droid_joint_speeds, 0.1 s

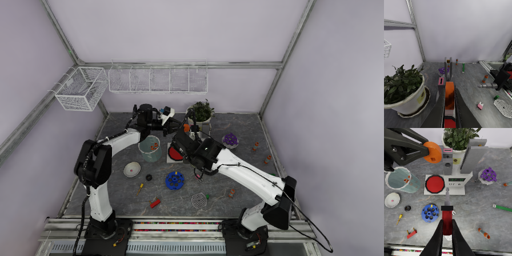R joints 57 84 87 -68 30 46, 253 -77 263, 63 4 -78, 5 -100 -1, 16. L joints -20 112 80 17 66 14, 412 -13 256, 5 -99 -11, -100 -4 -1, 15. Camera -132 -64 886, 64 0 -77, 0 -100 0

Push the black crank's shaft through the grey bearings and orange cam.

[0.00, 0.00, 0.00, 0.00, 0.00, 0.00, 1.00, 0.00, 0.00, -0.01, 0.00, 0.00, 0.00, 1.00]
